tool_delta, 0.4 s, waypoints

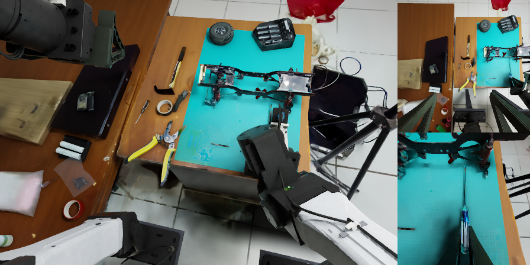R 111 535 174, 13 78 61, 98 -2 -19, 14. L -191 258 255, 8 89 45, 98 1 -19, 92. Camera 559, -9 92 39, 99 10 0

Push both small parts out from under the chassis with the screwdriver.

R518497522502497498486 L500500500
